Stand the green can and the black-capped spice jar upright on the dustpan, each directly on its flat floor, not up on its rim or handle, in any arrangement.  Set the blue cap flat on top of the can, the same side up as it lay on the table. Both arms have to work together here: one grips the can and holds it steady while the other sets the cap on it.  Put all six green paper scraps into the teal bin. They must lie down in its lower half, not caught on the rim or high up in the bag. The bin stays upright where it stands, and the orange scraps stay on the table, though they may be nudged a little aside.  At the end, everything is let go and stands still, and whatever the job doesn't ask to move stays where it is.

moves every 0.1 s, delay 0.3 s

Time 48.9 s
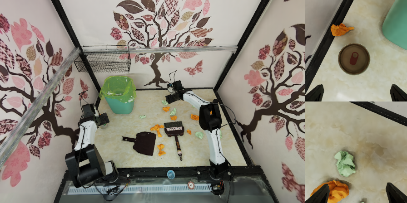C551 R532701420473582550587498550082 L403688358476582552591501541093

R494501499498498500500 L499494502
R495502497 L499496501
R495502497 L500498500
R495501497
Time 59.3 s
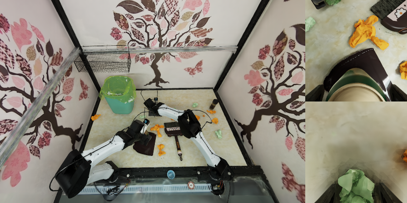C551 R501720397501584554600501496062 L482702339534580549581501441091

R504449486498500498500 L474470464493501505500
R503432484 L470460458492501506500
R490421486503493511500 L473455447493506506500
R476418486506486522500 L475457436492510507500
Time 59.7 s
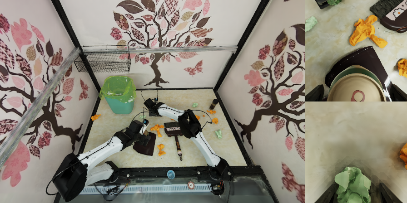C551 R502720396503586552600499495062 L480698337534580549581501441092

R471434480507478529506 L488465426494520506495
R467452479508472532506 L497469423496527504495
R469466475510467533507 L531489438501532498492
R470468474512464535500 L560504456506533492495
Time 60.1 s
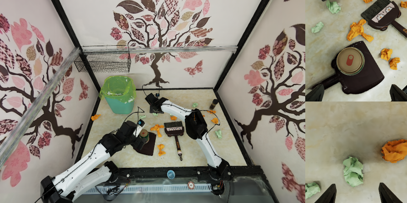C551 R502699391490584553599510502064 L477678322541578547574501433090

R473462470518460536506 L573525466505530491494
R473451468523458538500 L575536470504526491500
R475447465529456537506 L571534466503524490495
R477446463533456536500 L570528460503523488500
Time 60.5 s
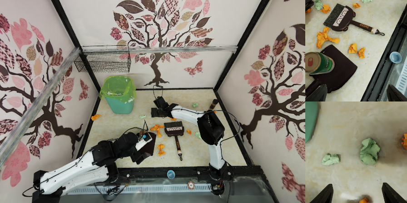C551 R501700380460579547592531525071 L489675304559574532547501412082

R482452461536457534506 L559525457502521489500
R486456459537458532500 L548523458501519491500
R490457458540458531506 L531518468500514495500
R493456457543459530500 L520515475500510498500
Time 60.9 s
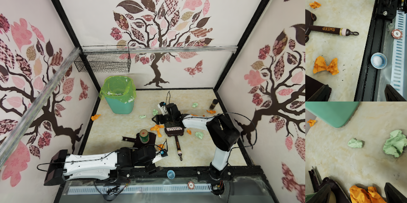C551 R502699368426557537566548558079 L508693292566573515521502402077

R497463456544459528505 L508510485499506500500
R501475453544460524500 L499509491499504503500
R503483452542462521505 L493509497499502504500
R505486452542463520500 L490511498499501506500
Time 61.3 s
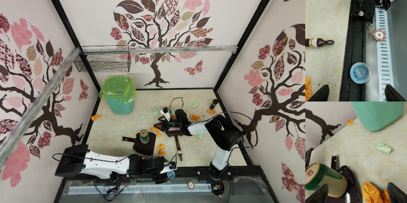C551 R503695357406527520529539587085 L518700282570571506507502400077

R491491461534471516500 L490510498499501506500
R479498469525479512500 L491510498499501505500
R473502481514488507500 L491510498499502505500
R470503487507493504500 L491510498499502505500
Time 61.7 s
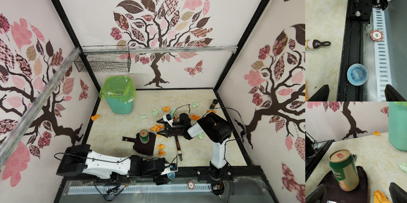C551 R503694347400507494495510599090 L518701281570571505506502400077

R481503492502495502500 L491509498499502505500
R491505494500496500500 L492509498499501505500
R497504496500497500500 L492509498499501505500
R497502497 L492508498499501505500
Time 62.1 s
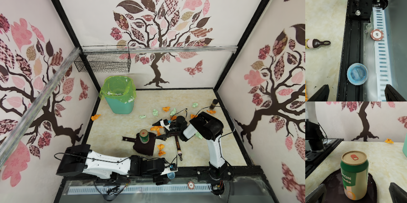C551 R497696341402503483483498598090 L518701281570571505506502400077

R497502496 L492508498499502505500
R497502497 L492508498499502505500
R497502496 L492508498499501505500
R497502497 L492508498499501505500
R497502496 L492508498499501505500
R497502496 L492508498499502505500
R497502496 L492508498499502505500
R497502496 L492508498499502505500
R497502496 L492508498499501505500
R497502497 L492508498499501505500
R497501497 L492508499499501505500
R498500498 L493507499499501504500
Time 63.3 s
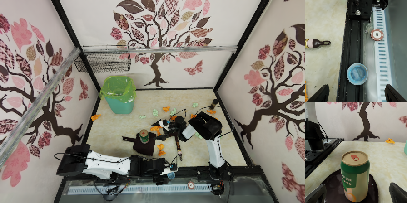C551 R496696341402503482482498598091 L518701281570572505506502400077

R498499498 L493507499499501504500
R499499498 L494507498499501504500
R499499498 L494507498499501504500
R499499498 L494507498499501504500
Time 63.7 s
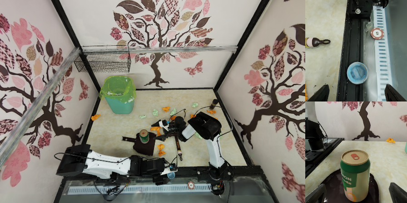C551 R496697341402503482482499598091 L518701281569572505506502400077

R499499498 L493507499500501504500
R499499498 L494507499500501504500
R499499498 L494506499499501504500
R499499498 L495506499499501503500
L495505499500501503500
L495505499
L495505499
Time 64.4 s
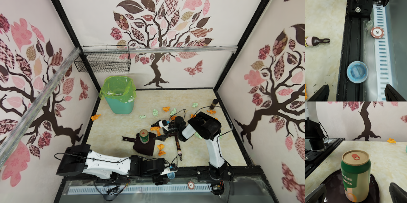C551 R496697341402503481481498598091 L517702281568573505505502400077

L496505500
L496505499
L496505499
L496504499
L496504499
L496504499
L496504499
R486502500501501501500 L509507499500501499500
R473504500502502502500 L523509500500501494500
R462509497500503501500 L530517500500501492500
R460513498497504499500 L534519500500501490500
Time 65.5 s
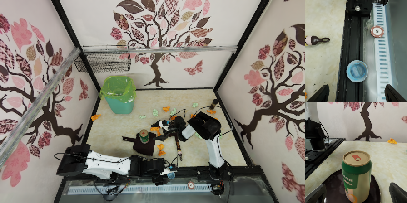C551 R495697340402503480480498598091 L517702281568573505505502400077

R466510500497505498500 L526517500500501492500
R472507502497505498500 L519514500500501494500
R486506503497504498500 L510510500500501497500
R496508503496503497500 L503512500500500500500
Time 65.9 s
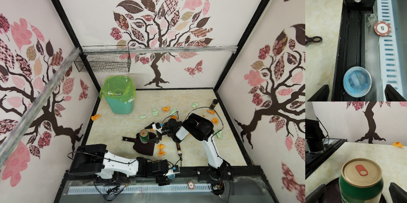C551 R483699337403502477477495597091 L522712281566575505505502400077

R502508505496502497500 L501508500
R502507505496502497500 L501503500
R502507505496502497500 L503499500
R502507505496502497500 L503498500
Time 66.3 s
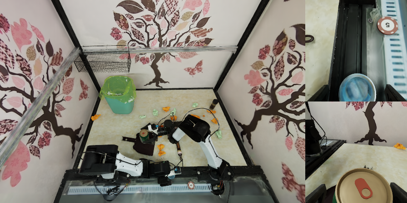C551 R478699336403501478478495597091 L524718281566575505505502400077

R502506505496503498500 L503498500
R502506505497502498500 L503498500
R502505505497502498500 L502499500
R502504505498502498500 L502499500
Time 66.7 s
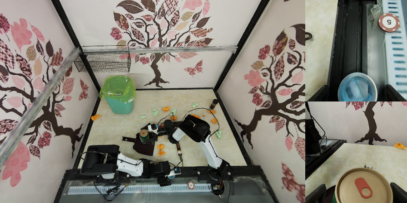C551 R478700336403502478478495597091 L524719281565576505505502400077

R502503504498502498500 L502499500
R501503504498502499500 L502499500
R502502504 L503498500
R502502504 L502499500
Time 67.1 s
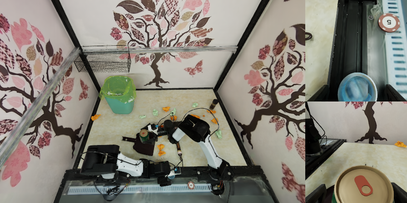C551 R478700336403502478478497597091 L524719281565576505505502400077

R502501505 L502499500
R502501504
R502501504
R502501504
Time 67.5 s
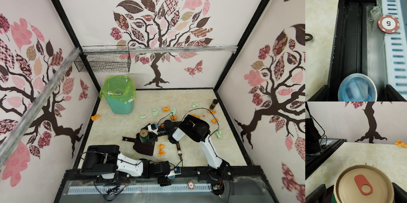C551 R478701336403502478478497597091 L524718281566575505505502400077

R502501505
R501501507499502499466 L501500500500500500462
R499500507499502499466 L502499500500500500462
R500500506500501500482 L501499500500500500480
R501501503500501500493 L500499500500500500493
R501501503500501500493 L496490500500500502493
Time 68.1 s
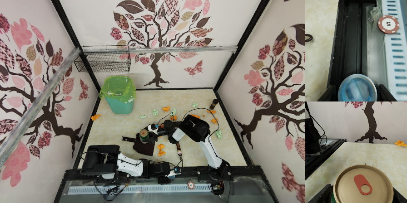C551 R478701336402502478478498598069 L524718281566575505505502400053

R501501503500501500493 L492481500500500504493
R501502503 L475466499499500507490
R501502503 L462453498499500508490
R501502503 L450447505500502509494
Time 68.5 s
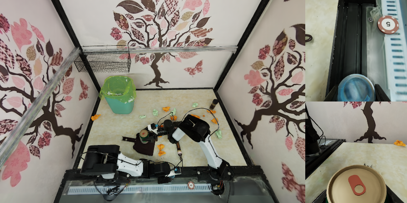C551 R478701336402502479479498598064 L523718281566575504505502400047

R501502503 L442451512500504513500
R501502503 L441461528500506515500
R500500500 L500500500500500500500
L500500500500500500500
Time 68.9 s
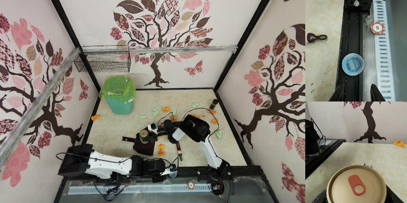C551 R478701336402502479479498598064 L515702282566575504504502400038

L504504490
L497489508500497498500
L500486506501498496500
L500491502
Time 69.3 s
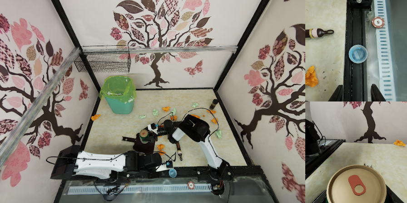C551 R478701336402502479479498598064 L510699284562578503502502400038

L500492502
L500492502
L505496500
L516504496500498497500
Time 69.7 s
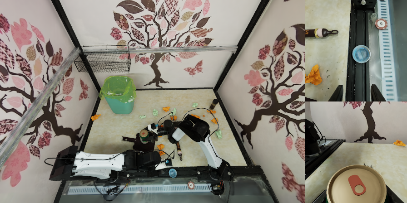C551 R478701336402502479479498598064 L510697286564577504504502400038

L527513491500497496500
L528514490500497495500
L519506494500497495500
L512495501500496494500
L508490503501497494500
L505493502501498496500
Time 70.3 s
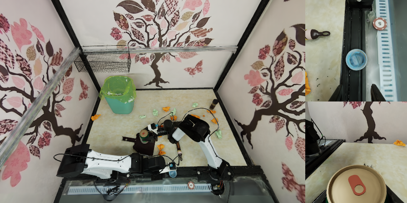C551 R478701336402502479479498598064 L515703282563578503504501400038

L502495501
L501496501
L500497501
L500497501
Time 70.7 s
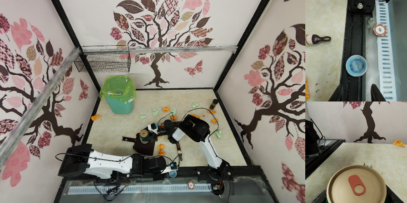C551 R478701336402502479479498598064 L518702283566575505505501400038

L500497501
L500497501
L500497501
L500496500
L501496500
L501496500
L501497500
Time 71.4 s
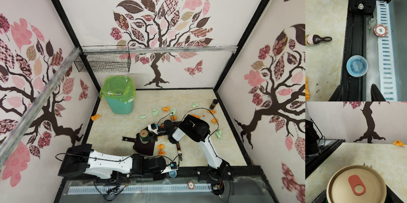C551 R478701336402502479479498598064 L518703283566575505506502400038

L501497500
L514500501500500495534
L527503501500500491534
L534516502500500491517
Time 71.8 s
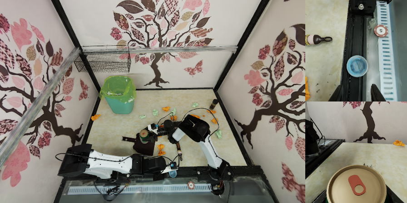C551 R478701336402502479479498598064 L518702283566575506506502400038

L534526502500500493500
L526526501500500495500
L520522500500500497500
L510518500500500499500
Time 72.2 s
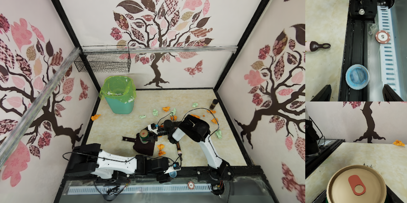C551 R478701336402502480479498598064 L523707283568573506507502400071

L501519499499500503500
L499513499
L499508499
L500504499
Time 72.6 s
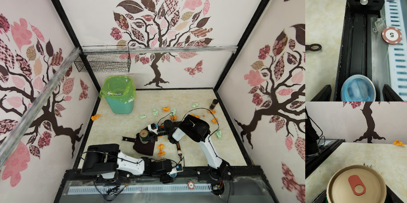C551 R478701336402502480479498598064 L527716284568573506507502400071

L500504499
L499504499
L499504499
L499504499
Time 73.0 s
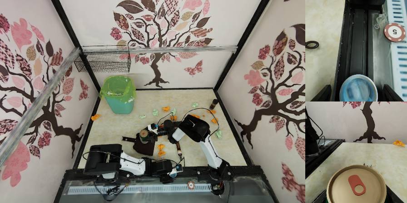C551 R478701336402502480480498598064 L527718284567574506507502400071

L499505499
L499504499
L499504499
L499503499
L499503499
L499503499
L500505499
L500506499500501502500
L501505499500501502468
L501502499500501501468
L502498499500500500483
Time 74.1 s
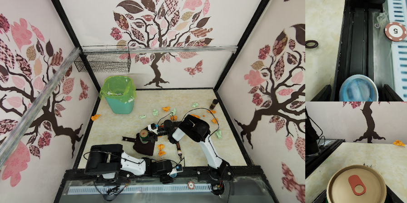C551 R478701336402502480480498598064 L527719284566575506507502400071

L502496499500500499493
L502496499500501499493
L502496499500501499493
L502496499
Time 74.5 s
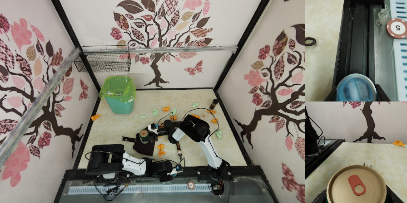C551 R478701336402502480480498598064 L527720284566575506507502400047

L502496499
L502496499
L502496499
L502496500
L502496500
L502496500
L502496500
L502496500
L502496500
L501497500
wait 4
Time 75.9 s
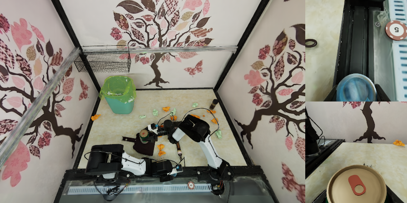C551 R478701336402502480480498598064 L527719284566575506507502400047

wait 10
L498490500500500502490
L494480500500500504490
L482463499500500506490
L469455499499500509490
L454457510500502513490
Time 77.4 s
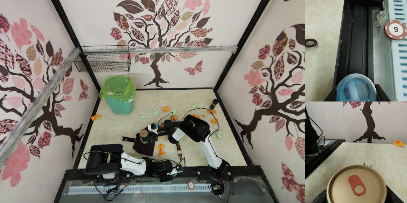C551 R478701336402502480480498598064 L527717283566575506507502400047

L446464521500505517490
L442476536500506518490
L442484541500507517490
L439490540498508514490
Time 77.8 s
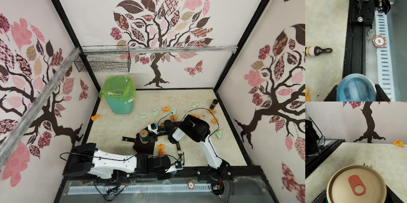C551 R478701336402502480480498598064 L522697285567574505505502400047

L439491536496509511490
L437489529494508506490
L438486522493507502490
L439484513494504497490
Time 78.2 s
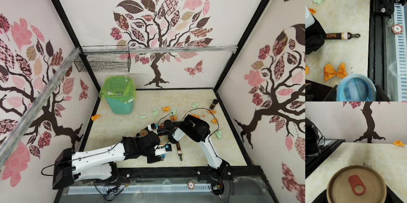C551 R478701336402502480480498598064 L506686303560580508508505400047

L442483508495502493490
L460491520500501490490
L478498536504500489490
L501508542503501492490
